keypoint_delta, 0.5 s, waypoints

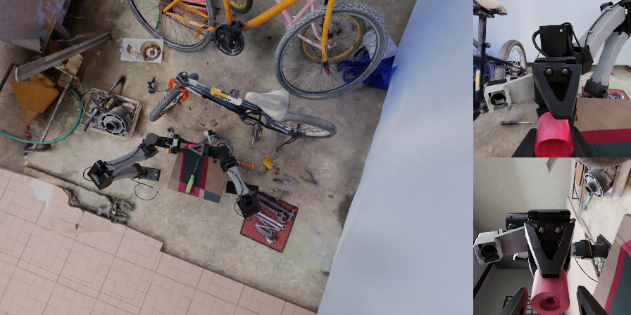R -226 1060 132, -99 0 16, 0 100 -1, 50. L -245 1056 140, 99 1 -17, -17 -1 -99, 32. Camera 1445, 1 100 8, 100 -1 0

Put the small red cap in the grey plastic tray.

R582452472513547571543553562 L392490545501573582476587515
